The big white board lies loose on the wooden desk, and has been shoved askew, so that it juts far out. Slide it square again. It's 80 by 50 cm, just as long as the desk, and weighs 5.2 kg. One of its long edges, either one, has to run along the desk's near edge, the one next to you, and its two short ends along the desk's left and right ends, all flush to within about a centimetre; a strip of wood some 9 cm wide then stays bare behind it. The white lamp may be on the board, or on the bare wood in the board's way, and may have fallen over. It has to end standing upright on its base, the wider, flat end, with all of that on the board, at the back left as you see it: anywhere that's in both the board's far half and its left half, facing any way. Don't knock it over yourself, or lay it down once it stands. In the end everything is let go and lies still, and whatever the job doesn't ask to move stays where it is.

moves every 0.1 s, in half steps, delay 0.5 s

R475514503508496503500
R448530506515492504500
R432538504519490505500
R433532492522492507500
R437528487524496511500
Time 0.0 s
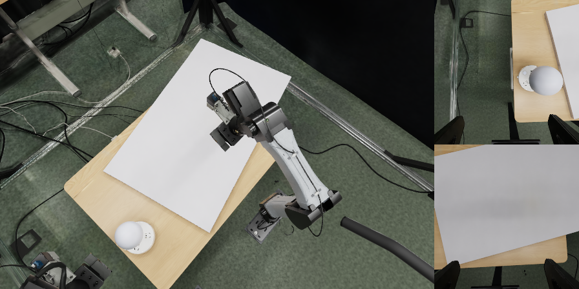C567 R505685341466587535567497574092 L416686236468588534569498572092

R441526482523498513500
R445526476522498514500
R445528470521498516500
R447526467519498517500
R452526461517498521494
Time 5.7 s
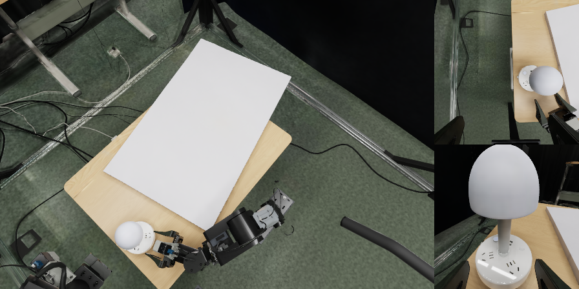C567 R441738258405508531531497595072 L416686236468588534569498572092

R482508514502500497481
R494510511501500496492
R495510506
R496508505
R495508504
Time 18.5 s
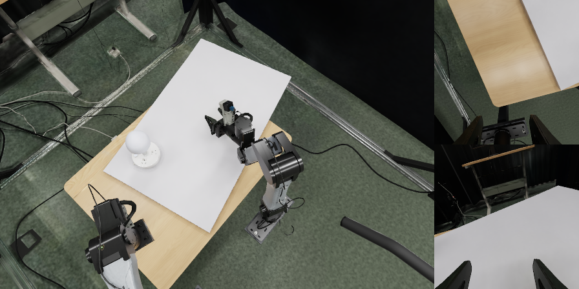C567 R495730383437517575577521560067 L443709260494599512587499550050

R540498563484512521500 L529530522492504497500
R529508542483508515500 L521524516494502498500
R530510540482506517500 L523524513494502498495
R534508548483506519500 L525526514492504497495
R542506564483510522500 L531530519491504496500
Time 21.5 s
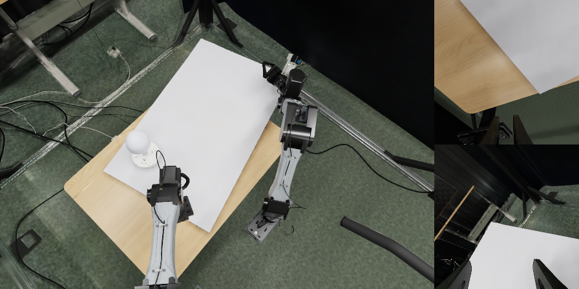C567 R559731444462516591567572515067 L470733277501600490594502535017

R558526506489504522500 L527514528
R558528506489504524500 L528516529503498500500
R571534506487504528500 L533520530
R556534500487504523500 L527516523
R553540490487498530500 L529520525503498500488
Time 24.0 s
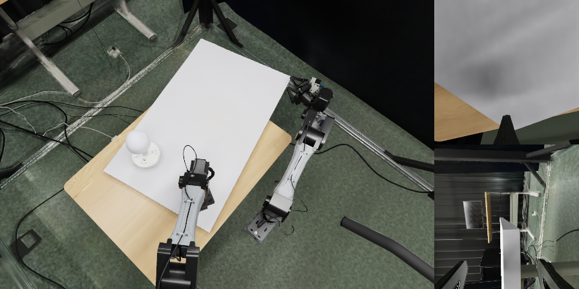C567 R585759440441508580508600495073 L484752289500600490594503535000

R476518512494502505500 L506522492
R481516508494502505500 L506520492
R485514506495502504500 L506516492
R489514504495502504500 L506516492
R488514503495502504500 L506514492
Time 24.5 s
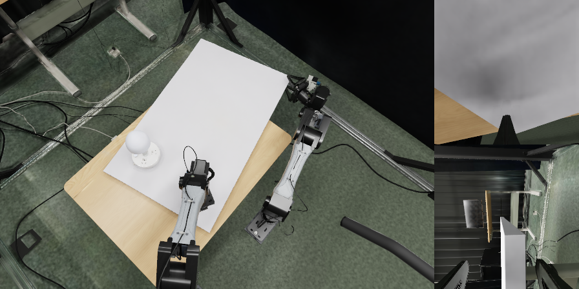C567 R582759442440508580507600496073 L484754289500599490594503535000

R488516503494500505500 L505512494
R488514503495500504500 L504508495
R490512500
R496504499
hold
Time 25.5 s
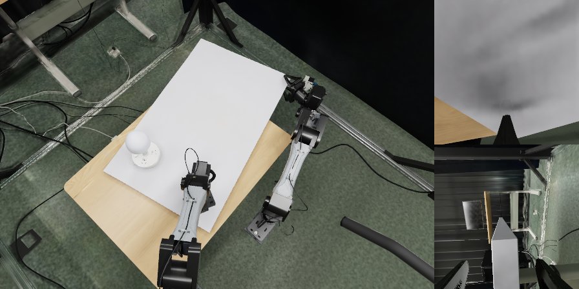C567 R579761444441509580506600493073 L485756287500599488594504535000

R491504506500500500472 L499520494496500499500
R496504502500500500469 L497524488492500501500
R498498503500498500478 L498530483490500500500
R496500502496498502480 L497540475484500501500
R496498502498498503480 L495554466480500503500
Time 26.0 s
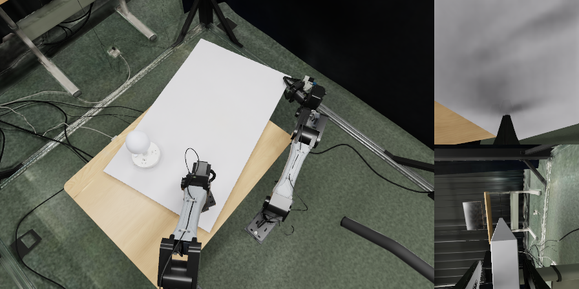C567 R579761444441509580505600493038 L485757288500599489594504535000

R478506493495490504480 L501556456476500499500
R459512484494480505490 L507560445472500497500
R451516472492476507490 L510562434468502496500
R440520460491470508490 L510562424466502495500
R438522443491470508490 L507560412465502493500
R433526426490466510490 L505562401466504492500
R431528412487464510490 L501562393464504491500
R429528406487462510490 L500560387461504488500
R500500500500500500490 L500500500500500500500
R500500500 L500500500500500500500
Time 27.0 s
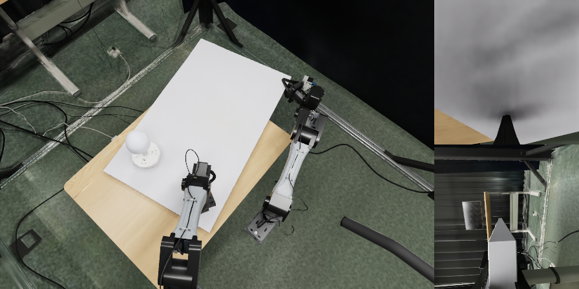C567 R578762444442508581507600495021 L485759287500599488594504535000

R496502502 L498500496
R495504496
R495504496
R495504496
R497504498
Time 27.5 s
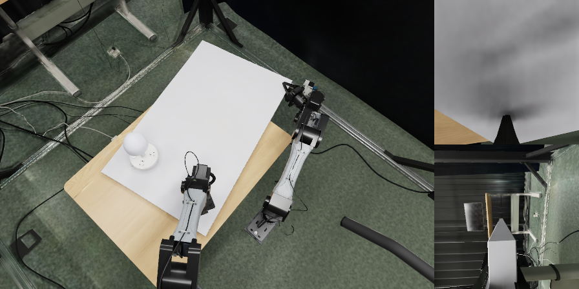C567 R578762440443507582506600495020 L484759285498599488594506535000

R497506498
R497504498
R497504498
R497504498 L500496500502508487500
R497504498 L500494500508516473500
R497504498 L503492500511524463500
R497504498 L503490500511528456500
R497504498 L504488501512530454500
R497502498 L506488499514532452500
R497502498 L507488500515532451500
R497502498 L507488500516532452500
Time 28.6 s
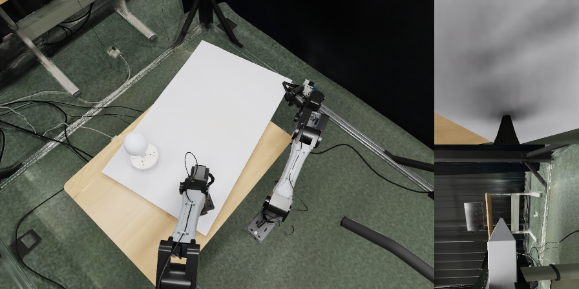C567 R578762440443507582506600495020 L484759285503599489595500531000

R497502498 L509488502518532451500
L508490506519532449500
R497502498 L508494506519532449500
L508496506519532449500
L508492509519532449500
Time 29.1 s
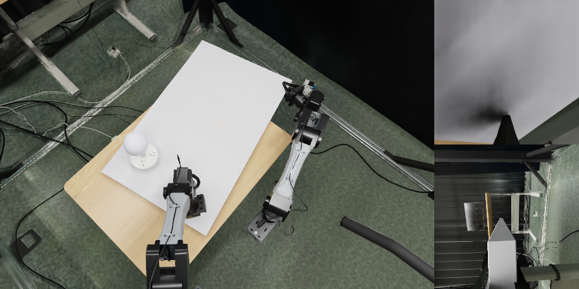C567 R578762440443507582506600495020 L483759285529595492595473516000

L508494513520532450500
R488502496500494500490 L504506508515524467500
R479500491502490501490 L500518500509518484500
R468500486503484502490 L494532485498514499500
R459502481502480504490 L490548470487512508500
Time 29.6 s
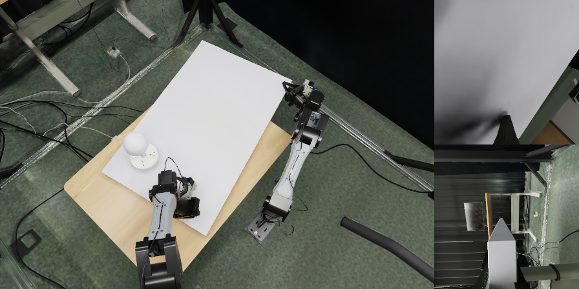C567 R578762440443507582506600495020 L484759284557582490582443496000

R448502476504474505490 L489556459482512511500
R439504471502468507490 L487566448476512515500
R435504466502466507490 L486566446475512513500
R431504462501464506490 L487566445475512513500
R431504458499464504490 L485564441475512513500
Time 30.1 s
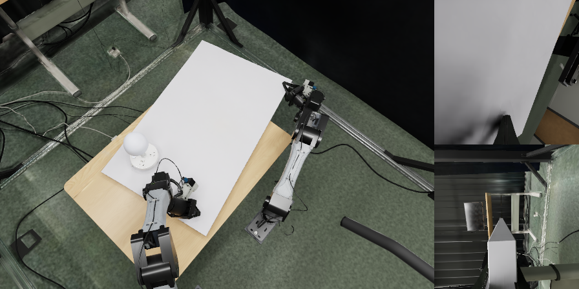C567 R578762440443507582505600495020 L484759284566574489573433486000

R432504454499466504490 L483564437473512515500
R433506446499466504490 L481562435475512516500
R434506442499466504490 L480562434475512516500
R435504440498466503490 L478560433475514516500
R434506438498464503490 L476560432477514517500
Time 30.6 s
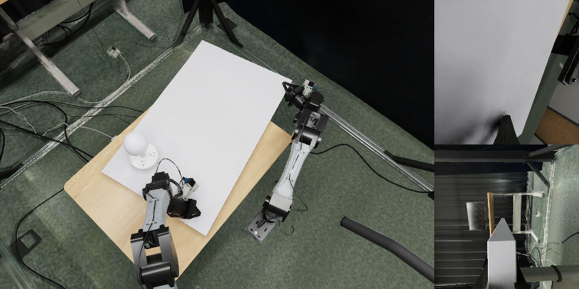C567 R578762440443505582504600497020 L484759284567573488572432485000

R434502438499464502490 L478560430477514517500
R436502436499464502490 L476560429477514517500
R436502436497464500490 L475558431478516519500
R437502434497464500490 L475558431478516519500
R437502434499464502490 L474558432477516520500
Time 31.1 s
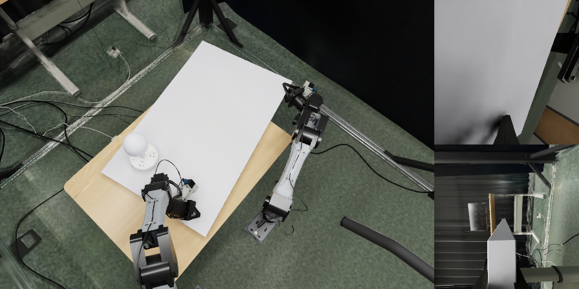C567 R579762438444503583503600498020 L484759283568572488571431486000

R437502434499464502490 L474558432477516520500
R437502434499464502490 L474556432479516521500
R436502432497464500490 L474556432480516520500
R436502432497464500490 L472556431478516519500
R436502432497464500490 L472554431478516519500
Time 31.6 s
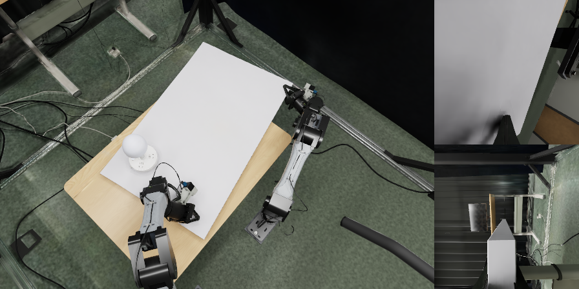C567 R579762435445503584503600498019 L483759280569571487570430485000

R435502433497464500490 L472554434480516520500
R435502433499464502490 L472552434480516520500
R435500433499464502490 L472552434480516520500
R435502433497464500490 L472552434480516520500
R436502432497464500490 L472552434480516520500
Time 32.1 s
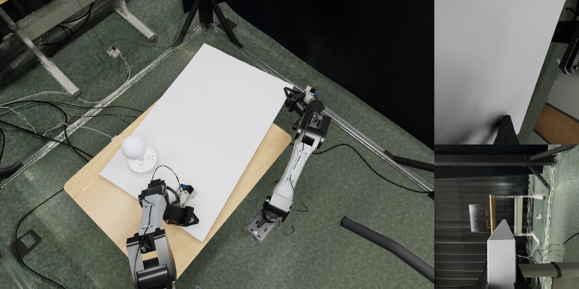C567 R580762432447503584503600498020 L482759277569571486569430485000

R436500432497464500490 L472550434480516520500
R434500435499464502490 L473550437480516520500
R434500438499462502490 L473550439480516520500
R434502442499462502490 L475550443480514520500
R434500445497462500490 L476550446480514520500
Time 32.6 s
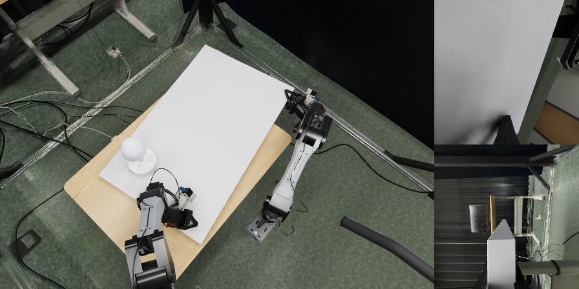C567 R580762429448503585503600498019 L482759274569571485569430485000

R434500445497462500490 L477550445480514520500
R434500445497462500490 L476550446480514520500
R434500445499462502490 L477550447480514520500
R433500446499462502490 L477550447480514520500
R433500446499462502490 L477550447480514520500
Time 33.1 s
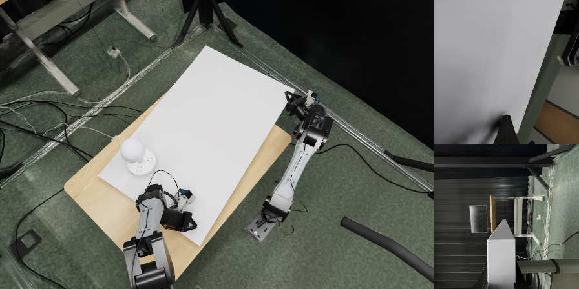C567 R580762427448503585503600498019 L481759272569571484569430484000

R434500445497462500490 L477550447480514520500
R434500445497462500490 L477550445480514520500
R434500442499462502490 L475552443480514520500
R434500438499462502490 L473552437480516520500
R435500433499462502490 L471552433479516521500
R436500429496462502490 L470554430479518521500
R436500429496462502490 L467554427479518521500
R500500500500500500490 L500500500500500500500
R500500500 L500500500500500500500
R497502498 L498502499
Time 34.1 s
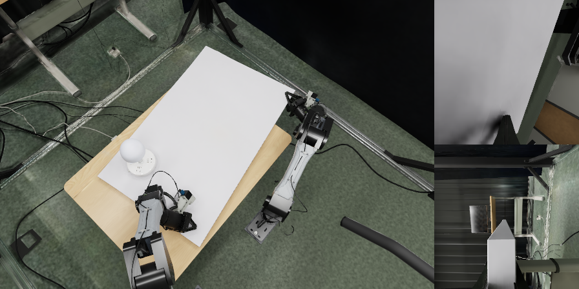C567 R581762426449503586503600498019 L481759272569571484569429484000

R495502496 L497504500
R495502496 L497504500
R487504490499494502490 L494510491498502506500
R479506484497490500490 L491518483497504510500
R469508474496484502490 L489524474496506512500
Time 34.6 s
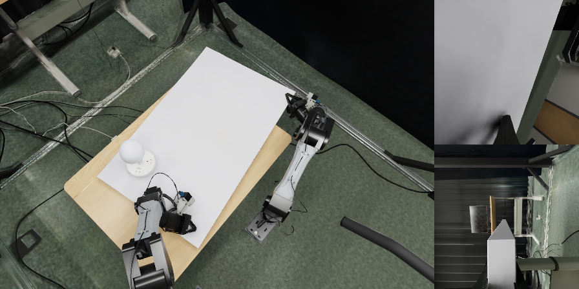C567 R581762424449503586503600498019 L481759270569570484569429485000

R460510467496478502490 L487528465492506514500
R453512459495474504490 L485532461489508517500
R445514453495468504490 L481536455488510519500
R443514446493468502490 L480536457488510519500
R439514441492466504490 L478536456488510519500
R440512437495464504490 L477536455485510519500
R438512430495464504490 L475536451485510519500
R439514426495464504490 L473534449487512518500
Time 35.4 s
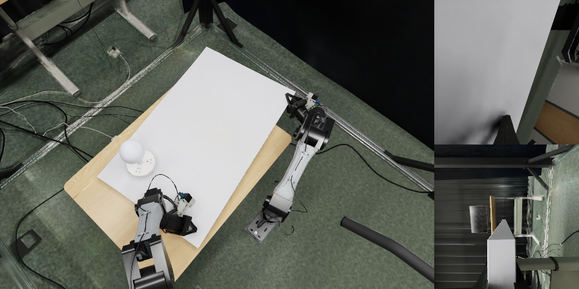C567 R581762424449503586503600498019 L481759269569570485569429483000

R440512424495464504490 L473534449487512518500
R439512426495464504490 L475534451487512518500
R439514426493464502490 L475534451487512518500
R440514424493464502490 L475534451488512516500
R440512424495464504490 L475534451488514516500
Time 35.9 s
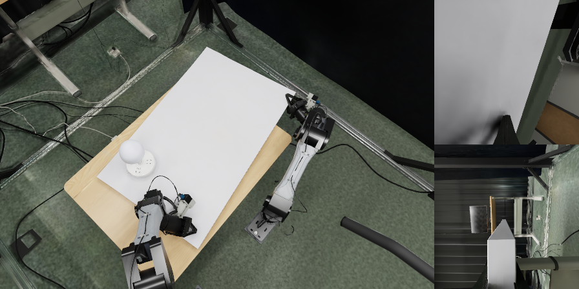C567 R581762423449503586503600498019 L481759268569571486569430483000

R440512424495464504490 L475532451488514516500
R440514424495464504490 L475532451488514516500
R441514422495464504490 L475532451488512516500
R439514421495466504490 L475530451488512516500
R439514421493466502490 L475530451488512516500
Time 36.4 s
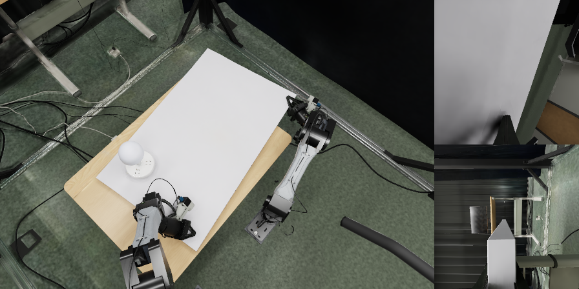C567 R582762420450503587503600498020 L480759265568571485569430483000

R440514424493466502490 L476530452489514514500
R440512424493466502490 L478530453489514514500
R440514424493466502490 L478530453489514514500
R440514424493466502490 L478528453489512514500
R440512424493466502490 L478528453489512514500
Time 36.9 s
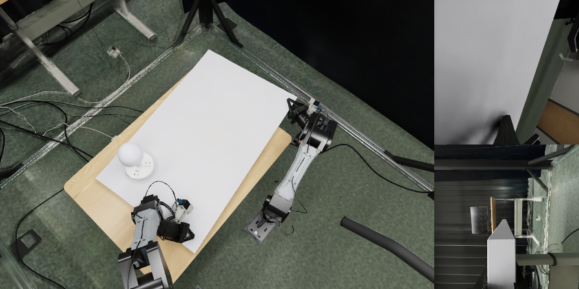C567 R582762417451503587503600498019 L479759263568572484569430482000

R438514423495466504490 L478528453488512513500
R440512424495466504490 L478528453489512512500
R440514424493466502490 L478528453490512513500
R438514423493466502490 L478528453490514513500
R439514421493466502490 L478526453490514513500
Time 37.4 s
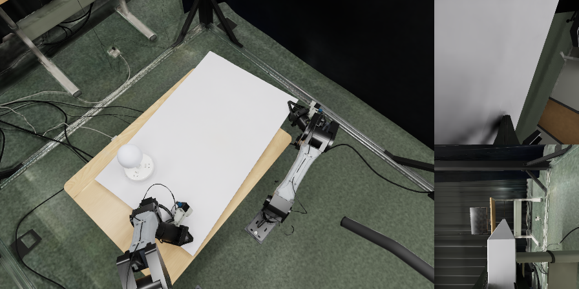C567 R583762413452504588503600498019 L478759260567572484569431481000

R439514421495466504490 L478526453490514513500
R438514423495466504490 L480526454490512513500
R439514421495466504490 L480526454490512513500
R439514421493466502490 L480526454490512513500
R439514421493466502490 L480524454489512512500
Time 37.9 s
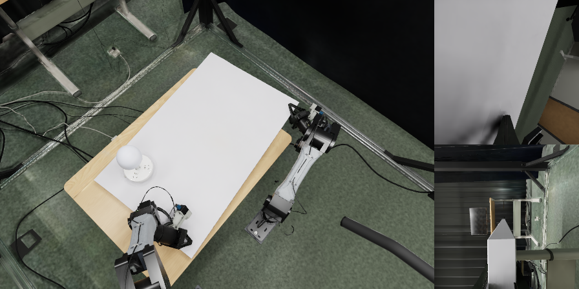C567 R583762410453504588504600497020 L477759258568572483569430480000

R439512421493466502490 L480524454489514512500
R439514421495468504490 L478524456490514513500
R439514421495468504490 L478524456490514513500
R438514423495468504490 L478524456490512513500
R437514424495468504490 L479524459490512513500
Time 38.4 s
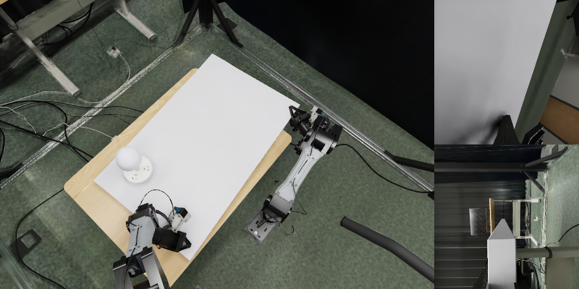C567 R584762406454505589504600496020 L476759255568572482569430479000

R437514427495468504490 L480524460490512513500
R438514430495468504490 L482524464490512513500
R437514434495466504490 L484524465490510513500
R437514434495466504490 L483524467492510511500
R436512436495466504490 L484524468492510511500
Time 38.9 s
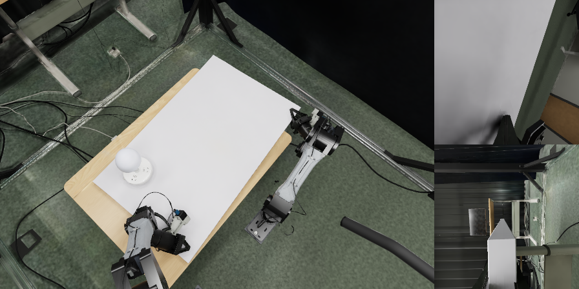C567 R584762403455506589504600496020 L475759253567571481568430479000

R436512436495466504490 L484524468492510511500
R436512436495466504490 L484524468490510513500
R437512437498466503490 L484524468490510513500
R437512437498466503490 L484524468490510513500
R436514439495466504490 L484524468490510513500
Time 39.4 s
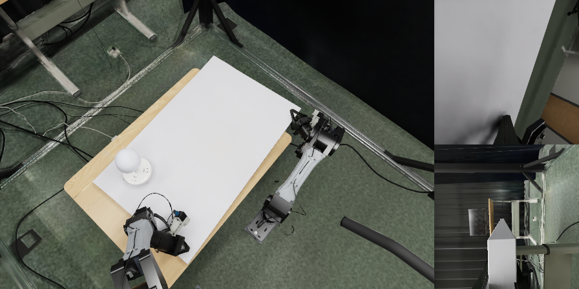C567 R584762403455506589504600495020 L475759252567572481568430478000

R463510449495480504490 L484524468490510513500
R490506460496492502490 L484524468490510513500
R514504465496502502490 L484524468490510513500
R533500473497510500490 L484524468490510513500
R557498475497520500490 L484524468490510513500
R577494478497528500490 L484524468490510513500
R575494477497528500490 L484524468490510513500
R581494469497530500490 L484524468490510513500
R589494465497532500490 L484524468490510513500
R596494460497532500490 L484522468490510513500
R598496457497534500490 L483524469490510513500
R600494455497534500490 L485524471492510511500
R600496458497536500490 L483524472492510511500
R593494463497536500490 L482524474493510512500
R594494466496536499490 L483524477493510512500
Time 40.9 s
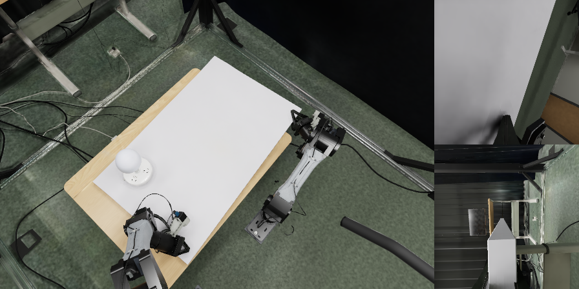C567 R586762401455506589504600495020 L475759252567571481568430479000

R593496467496536499490 L481524478495510514500
R594492466497536498490 L482524481495510514500
R591492469498536499490 L482524481495510514500
R594492469498538499490 L482524481495510514500
R594494469498538499490 L482524481496510512500
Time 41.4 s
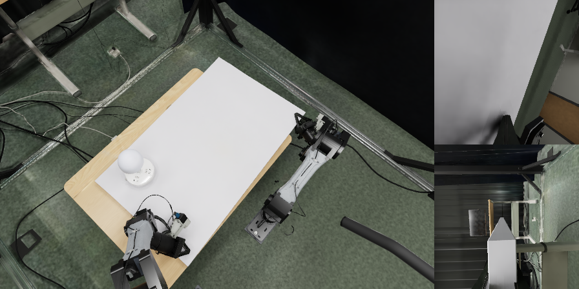C567 R589762398456506590504600495020 L475759250568571479568429480000

R590494471497538500490 L481524483496508512500
R589494472497536500490 L482524484496508512500
R588494474497536500490 L482524484496508512500
R587494475497536500490 L482524484496508512500
R587494475497536500490 L482524484496508512500
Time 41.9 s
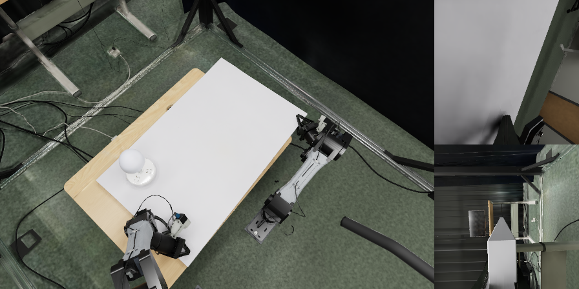C567 R591762396457507590504600495020 L475759250567571479568429480000

R587494475497536500490 L482524484496508512500
R587494475498536499490 L482524484496508512500
R587494475498536499490 L482524484496508512500
R557492488498526499514 L485520486497506508500
R530490500501516498500 L490514490498502503500
R512488507503510500500 L490512493500500500500
R516486505503508500514 L497502498
R534486498503508500514 L502494501
R567488488500512500514 L500490503
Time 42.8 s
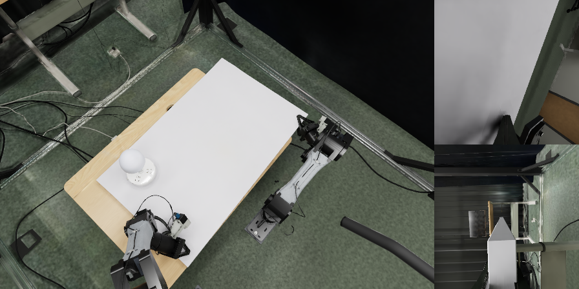C567 R592762395457507590505600495021 L475759250567571478568429480000

R590486478499516502508 L496486505
R591484476501518498500 L496484505
R587480488492522497500 L495482514
R581482499485524496500 L493480522506500502500
R575470507482528487500 L491480536510502503500
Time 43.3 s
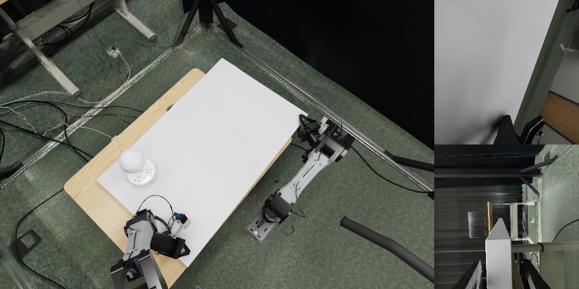C567 R594763394457508590504600493050 L475759250567571478568429480000

R584450519483534472500 L490484540512502501500
R579450525477532467500 L490486540512502501500
R573460523473530467500 L491488538508504499500
R567464524468528466505 L491490538508504499500
R561464526464524468505 L491492538508504499500
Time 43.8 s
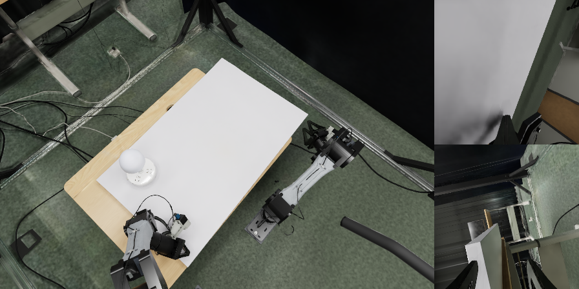C567 R603771389461518590491597477053 L475758249567570476568429480000

R555456534463520469500 L492492537508504499500
R554446538463518469500 L493494535510504497500
R552438534463516469500 L494496531510504497500
R547434531463514469500 L496498525508504499500
R543428525463512467500 L497502520507502498500
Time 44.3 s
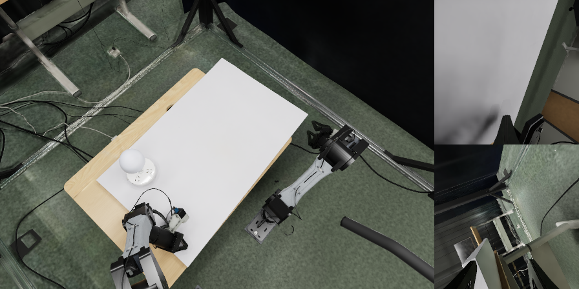C567 R609773388469543585489587452057 L473757255566572478568431477000

R541424521461512465500 L498504519507502498500
R541420521462510461500 L498502519508502499500
R543418525464508455500 L497498520508502499500
R547418528466506449500 L497496520508502499500
R547422531467504447500 L497496520508502499500
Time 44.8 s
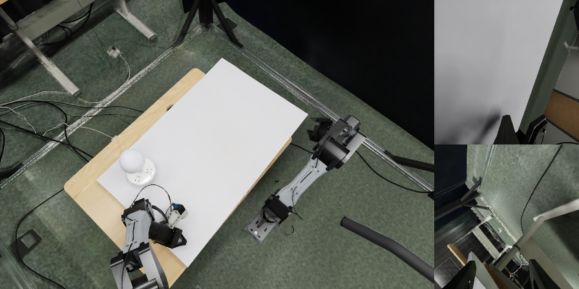C567 R608772390470572563490563423058 L472758258566572478568431475000

R547434528466502446505 L498496519508502499500
R543450523464502448505 L498496519508502499500
R534496511461502458500 L498496516508500499500
R527526501463504467500 L500496510
R528534496469506471500 L501498508
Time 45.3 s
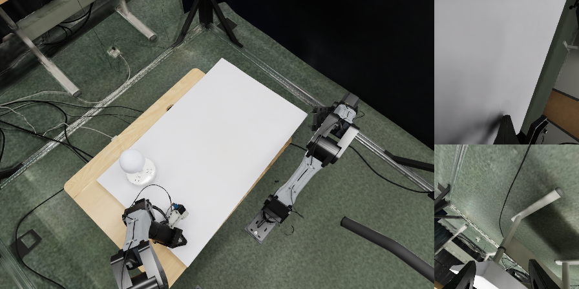C567 R606764392476589539500540409058 L472759258566572477567430475000

R528524496481508475500 L501498506
R527510501491508478500 L499498504
R526502502496510479500
R524504501496510482500
R520508500495512484500
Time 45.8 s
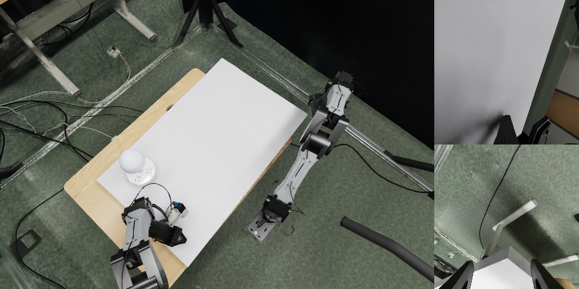C567 R605762396489598513514515402063 L472759260566572479567431473000

R518512499495512486500
R518514499495512486500
R521510499497512485500
R522506497498512486500
R522504497498512486500
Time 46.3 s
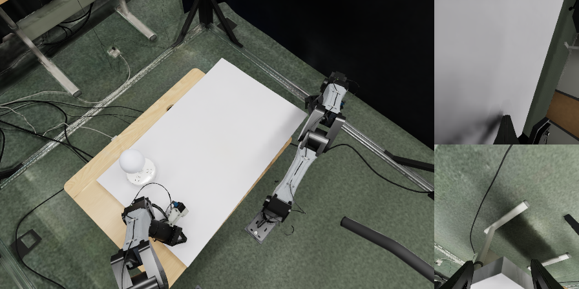C567 R604764395491599509515511402063 L472758260566572480567431472000

R522504494497512485500
R522502494497512485500
R522502494497512485500
R519498495497512488500
R517494498497508490500
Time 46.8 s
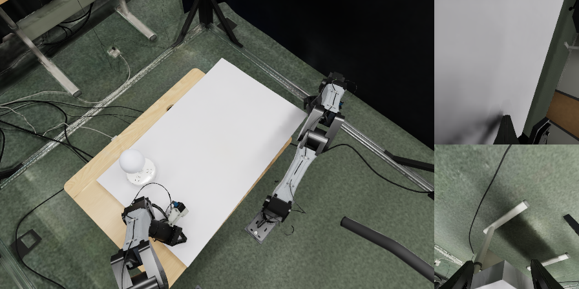C567 R603766396491599509516510402063 L472758260566572480567431472000

R513490500500506493500
R508490503
R503490502
R500490503
R500490503
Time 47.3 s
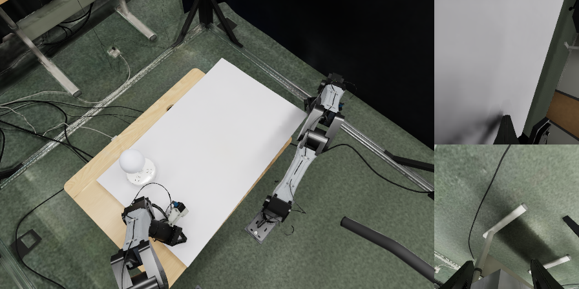C567 R605767395496600507512507401063 L472758260566572480567431472000

R500488503
R499488504
R500488503
R499488504
R500490503
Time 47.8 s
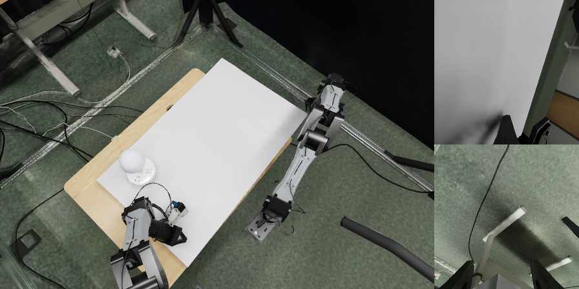C567 R606768394498600506510506401063 L472758260566572480567431472000

R500494503
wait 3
R485504496499498504500 L500502497499502502500
R472508494498498506500 L498502496
R460508493498498509500 L496506492496502502500
R456506495499498512500 L496510489495504504500
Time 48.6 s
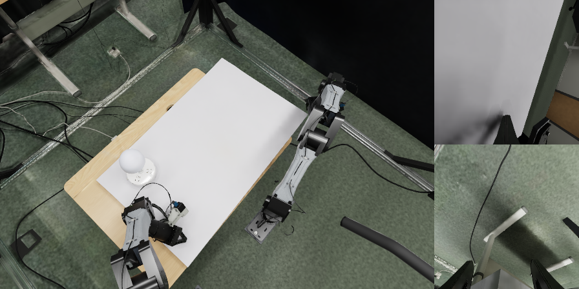C567 R607766395498600507511508401063 L472758260566572480567431472000

R455508493498498513500 L495514484494504505500
R450512490495496516500 L493518480492504507500
R438518486491494521500 L494520475490506507500
R425524483491490526500 L494522468486506505500
R416528479488488529500 L494524465485506506500
R405532476486486532500 L493526462482506507500
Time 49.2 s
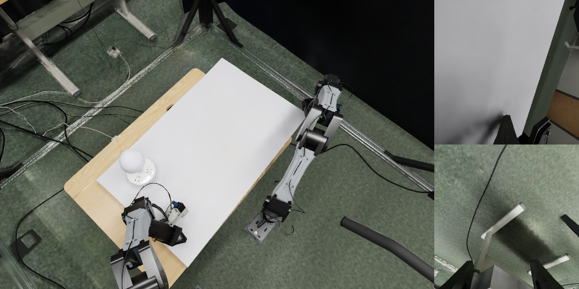C567 R603768393496600506512506401063 L472759260565573479567431472000

R401532472485486533500 L495526461484506505500
R396534468485484536500 L493524460484506505500
R389534464484484538500 L491524456484506505500
R384536457483482539500 L489524452484508505500
R382534453481482541500 L486524446484508505500
